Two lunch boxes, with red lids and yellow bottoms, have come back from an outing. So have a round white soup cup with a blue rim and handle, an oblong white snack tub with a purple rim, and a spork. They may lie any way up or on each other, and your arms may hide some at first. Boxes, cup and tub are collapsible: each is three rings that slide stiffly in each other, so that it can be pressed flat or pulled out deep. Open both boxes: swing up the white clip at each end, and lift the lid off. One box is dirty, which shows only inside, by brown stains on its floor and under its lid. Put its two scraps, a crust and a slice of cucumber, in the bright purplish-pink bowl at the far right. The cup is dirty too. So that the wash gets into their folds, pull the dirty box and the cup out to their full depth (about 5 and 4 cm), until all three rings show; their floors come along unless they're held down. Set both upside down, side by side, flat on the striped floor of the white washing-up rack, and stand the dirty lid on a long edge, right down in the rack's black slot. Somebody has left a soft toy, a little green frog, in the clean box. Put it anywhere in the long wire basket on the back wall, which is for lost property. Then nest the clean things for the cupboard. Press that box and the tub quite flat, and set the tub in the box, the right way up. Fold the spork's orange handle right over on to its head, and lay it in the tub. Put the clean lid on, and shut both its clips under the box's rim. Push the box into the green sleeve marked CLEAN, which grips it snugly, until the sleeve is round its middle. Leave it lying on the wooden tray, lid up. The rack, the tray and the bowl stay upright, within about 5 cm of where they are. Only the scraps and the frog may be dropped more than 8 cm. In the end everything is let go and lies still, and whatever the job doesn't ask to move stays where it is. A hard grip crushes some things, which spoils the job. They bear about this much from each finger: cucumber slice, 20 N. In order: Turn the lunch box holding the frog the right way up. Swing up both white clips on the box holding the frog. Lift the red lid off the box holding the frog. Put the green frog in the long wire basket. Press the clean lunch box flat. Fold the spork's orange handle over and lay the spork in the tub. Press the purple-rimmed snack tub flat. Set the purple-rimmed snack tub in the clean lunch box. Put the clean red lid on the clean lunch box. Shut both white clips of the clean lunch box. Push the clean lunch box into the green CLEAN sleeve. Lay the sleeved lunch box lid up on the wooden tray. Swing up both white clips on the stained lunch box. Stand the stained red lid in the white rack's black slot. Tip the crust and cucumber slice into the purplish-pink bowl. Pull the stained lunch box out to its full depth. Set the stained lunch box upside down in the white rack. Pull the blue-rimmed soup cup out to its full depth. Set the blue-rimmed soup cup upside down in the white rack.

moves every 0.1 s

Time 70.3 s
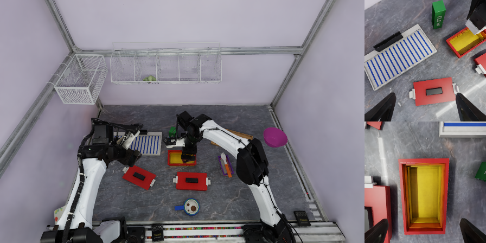C550 R505705365475597501499499600094 L451677356530577556583507445082

L503516491493502498500
L503515491493502498500
L502513493494502498500
L502510495496501498500
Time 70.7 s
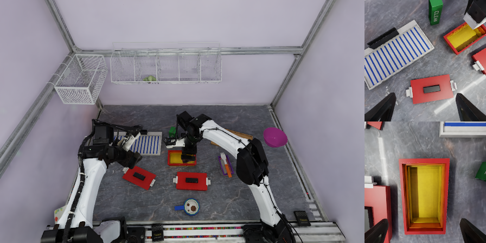C550 R505705365475597501499499600094 L451680354532579552582504444082

L501507498497501499500
L501503499
hold
hold
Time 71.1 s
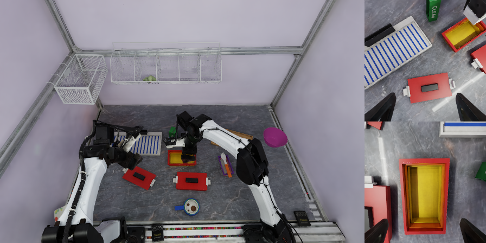C550 R505705365475597501499499600094 L452681353533580550582502443082

L500498501
L500498501
L500498501
L500498501
L500498501
L500498501
L500498501
L500498501
L500498501
L500498501
L500498501
L500498501
L500498501
R496507502501500502500 L499498501
R493514503
R493515503
R494518501
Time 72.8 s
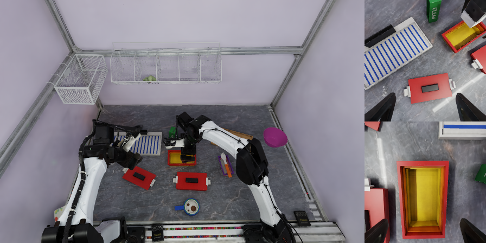C550 R504706365474597502498497600094 L452681353533580551582502443082

R495521500
R497523499
R497519500
R496517500
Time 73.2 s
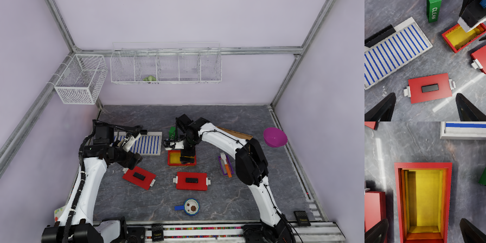C550 R503709365473596503498497600094 L452681353533580551582502443082

R497518500
R497521499497500499500
R497522499497500499500
R497523499497500499500
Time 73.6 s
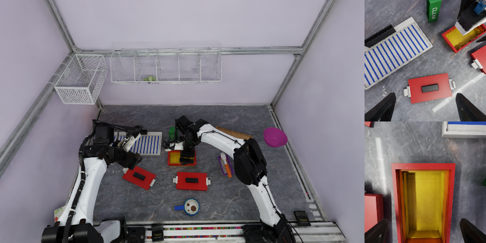C550 R503712365474597502498498600094 L452681353533580551582502443082

R497517499
R497513499
R498512499
R499512498
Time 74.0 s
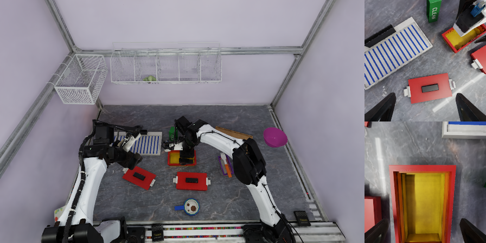C550 R502713365474596502498497600094 L452681353533580551582502443082

R499512498
R499512498
R500511498
R500509497
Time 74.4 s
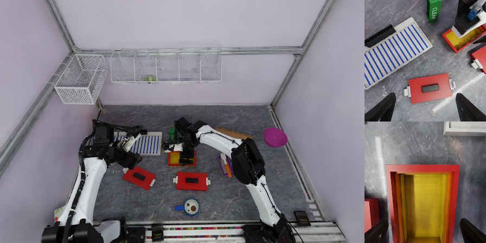C550 R503715365475597501498498600094 L452681353533580551582502443082

R499504498
hold
R499499500
R499499500
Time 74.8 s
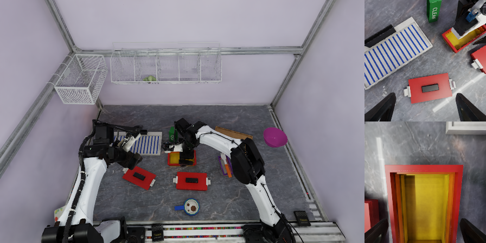C550 R502716365474597501498499600094 L452681353533580551582502443082

hold
hold
R500499500500500500491
R500499500500500500491
R500499500500500500482
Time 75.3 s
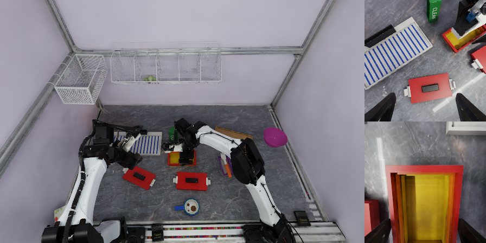C550 R502716365474597500498499600084 L452681353533580551582502443082

R500499500500500500482
R500499500500501500482
R500499500500500500491
R500499500500500500491
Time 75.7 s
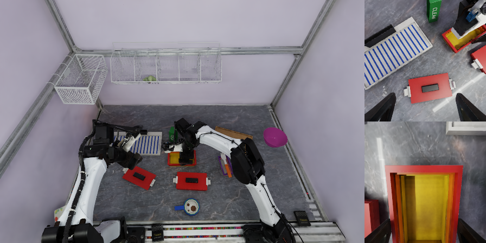C550 R502716365474597500498499600083 L452681353533580551582502443082

R500499500500500500491
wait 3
R500503501
R499506502501500500490
R498508502
R499510502
R499513501
R499516501
R499516501
R500514501
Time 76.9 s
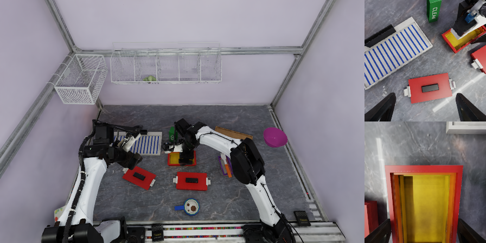C550 R502717365474596501498499600083 L452681353533580551582502443082

R500513500
R500513500
R500512500
R500510500
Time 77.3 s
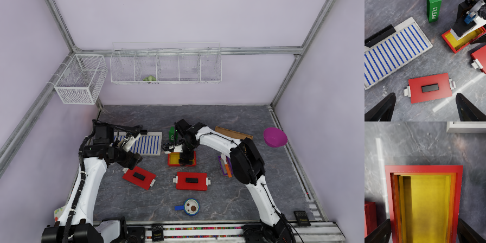C550 R502718365474596501498499600083 L452681353533580551582502443082

R500510500
R500510500
R500509500
R500506500
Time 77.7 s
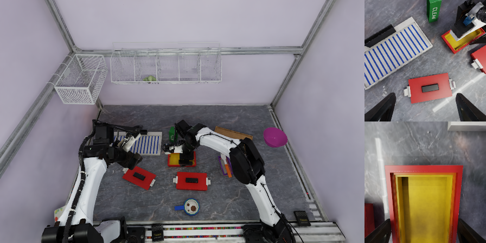C550 R502719365473596501498498600083 L452681353533580551582502443082

R500505500
R500503500
R500503500
R500502500
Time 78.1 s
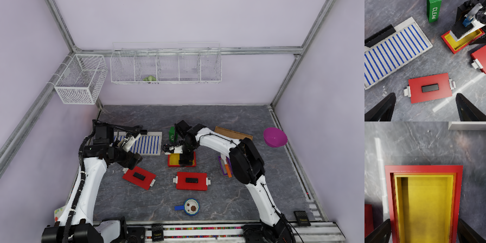C550 R502720365473596501498498600083 L452681353533580551582502443082

hold
hold
R500502500499500499514
R501502500499500499513
R501500500499500500510
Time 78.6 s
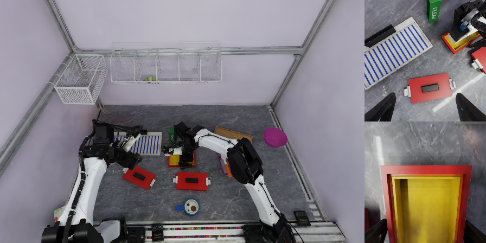C550 R502723364475597500498500600094 L452681353533580551582502443082

R501491502
R501488503
R501488503
R503488501500501500500
R504489499
R509471498499501499500
R515452498499502499500
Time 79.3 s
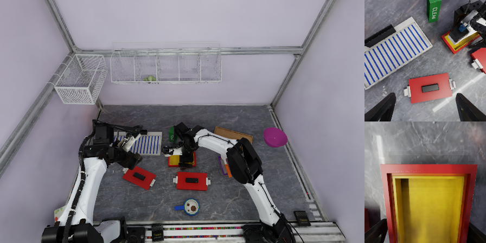C550 R503722363476597498498501600094 L452681353533580551582502443082

R526444501498513497491
R535443504498524497491
R549455506496536494482
R558469505494543490482
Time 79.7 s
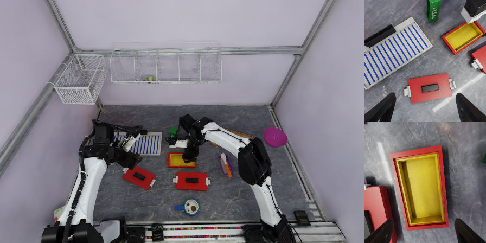C550 R510708365477597501519504598076 L452681353533580551582502443082

R563481501491547487482
R564485499490548486482
R564484498490548487482
R564481498491548487487
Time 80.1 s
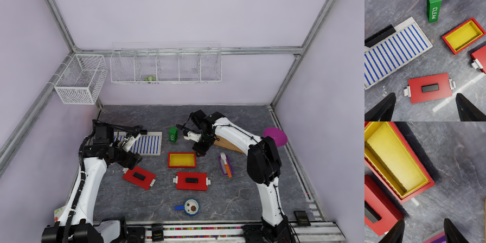C550 R526705366488599499560508579049 L452681353533580551582502443082

R564479497491548487494
R563479495491548487500
R561480497492547488500
R559478501494546489500
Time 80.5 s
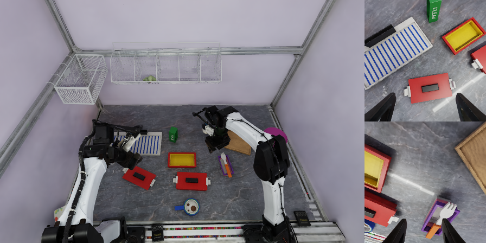C550 R543702368497600492590506543046 L452681353533580551582502443082

R545492500496535491500
R532505498498524493500
R518507495499513495500
R510503495500507496500
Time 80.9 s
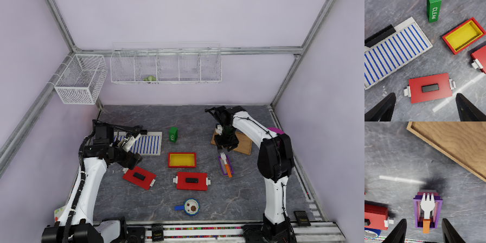C550 R552704368500599488598502519046 L452681353533580551582502443082

R506495500502504498500
R506493501503502498500
R506493500502501498500
R506493499502501498500
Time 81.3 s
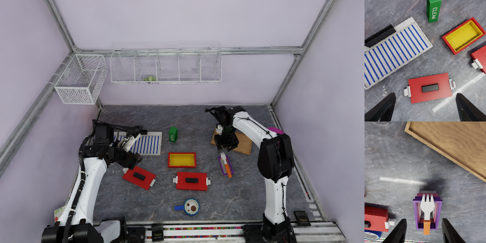C550 R552704368501599489598501518046 L452681353533580551582502443082

R506494499
R504495498
R502498499
R501500498
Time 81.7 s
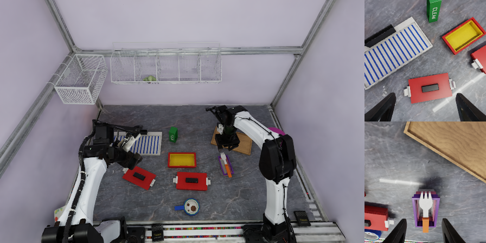C550 R553702368501600491599501517046 L452681353533580551582502443082

R501501498
R501501498
R501501498
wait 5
R500509500501500500500
R499516501
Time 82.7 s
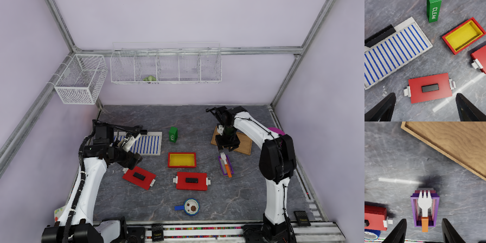C550 R553704367502599488599500517046 L452681353533580551582502443082

R499515503503501501500
R498513506504501501500
R497512507504501501500
R497510506504501501500
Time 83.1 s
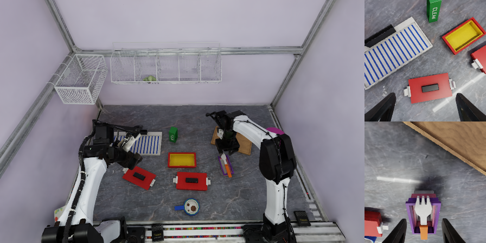C550 R554709365503599487599499517046 L452681353533580551582502443082

R497507507504501501500
R498506506503500501500
R498506506503500501500
R498508505
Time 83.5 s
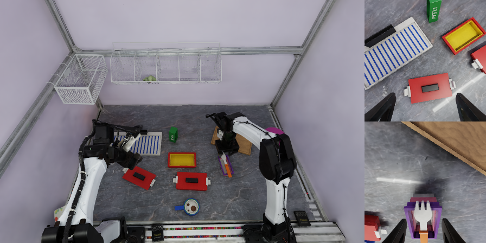C550 R554711365503599488599499516046 L452681353533580551582502443082

R498509504
R498508505
R498506506
R497503506503500501500
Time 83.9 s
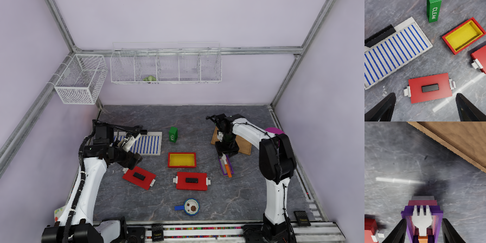C550 R554713365503599487599499516046 L452681353533580551582502443082

R497502506
R498501506
R498501505
R498501505
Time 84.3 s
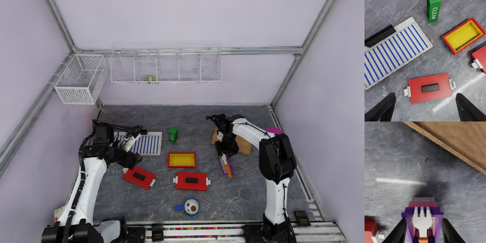C550 R554714365502599488599499516046 L452681353533580551582502443082

R498501505
R499501503
R499500502
hold
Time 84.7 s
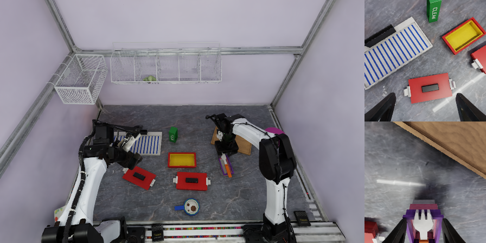C550 R554714366502599490599500516046 L452681353533580551582502443082

hold
hold
R500500500500500500460
R500500500500500500460
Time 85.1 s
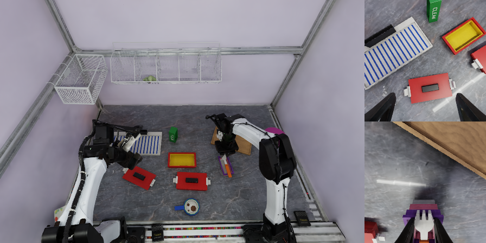C550 R554714366502599490599500516025 L452681353533580551582502443082

R500500500500500500475
R500500500500500500476
R500500500500500500476
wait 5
R500483495497501500490
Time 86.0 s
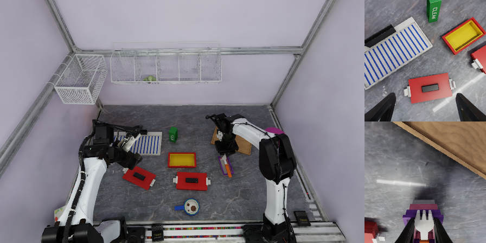C550 R554714366502599490599500516025 L452681353533580551582502443082

R501466490495502500490
R493461490490515503490 L500499503501498499500
R486464491487527505490 L499497507502496498500
R479475489482536508490 L518496509504485486495
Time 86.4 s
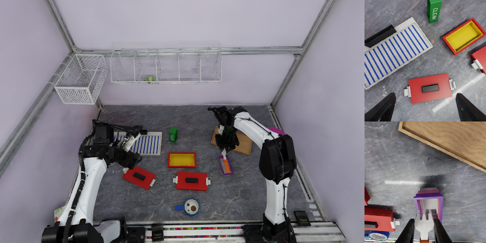C550 R551702368497599488600503503025 L452680354533579552583502445081

R476489487477541509490 L537496511506475475495
R474498486474544510490 L552499508506468467492
R474497489474546511490 L557497508506465462492
R472493492475546512490 L553495512506461460492
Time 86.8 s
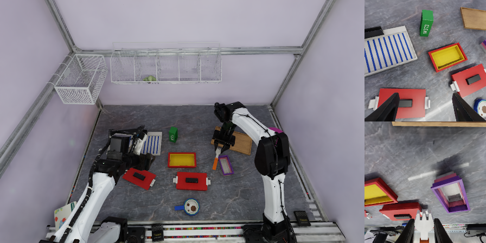C550 R543700367480595475592509463025 L468682353539568562591480464071

R470491495476546513490 L551493514506459458492
R469491497476546514490 L550491514506458456492
R468492499476546514490 L549489515506456455492
R470493499477545514490 L548490513506457455493
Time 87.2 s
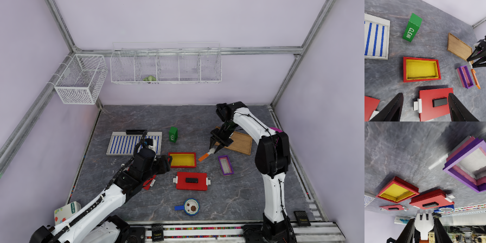C550 R536698367459587471567506426025 L488685352539555574586449492060

R471490499478544514490 L548493512504457456495
R471483498479545514490 L539499513503464464500
R470477499480546514490 L531502515503470471500
R476479502486534512490 L516500521504479480500
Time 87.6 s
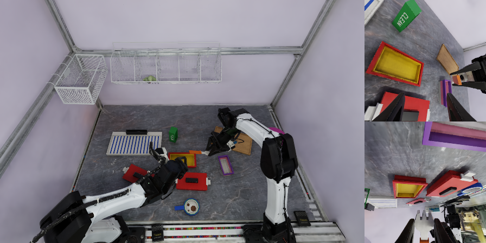C550 R531697365442578476529492405025 L502691353530549582570430516057

R482483505491521510490 L509496525505486487500
R488489508496511508490 L506488520506491490500
R492493504497506507490 L505486514505494492500
R494494501498503506490 L501488509504495494500
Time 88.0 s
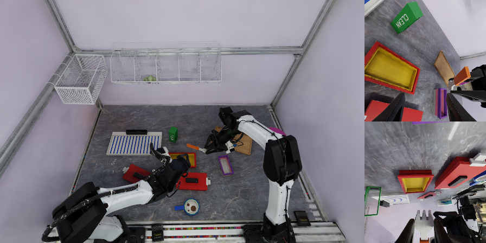C550 R529696367436574481516489402025 L504691357528546584564425519057

R495493500498502505490 L499490506504496496500
R496493499499500504490 L499493505503497497500
R497495499 L498494505503497498500
R499496499 L499495504502497498500
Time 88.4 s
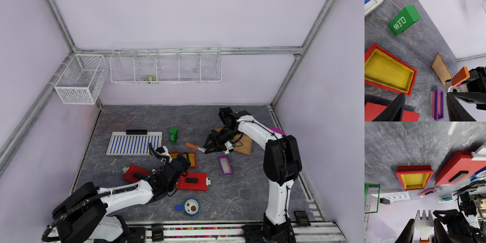C550 R528695367433572480516488402025 L504689358528543586562424518057

R500497500 L499497503
R500498500
hold
hold
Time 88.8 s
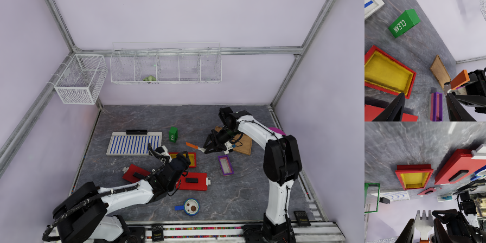C550 R527694367433571480516488402025 L504689358526542587561423519057

hold
hold
hold
hold
hold
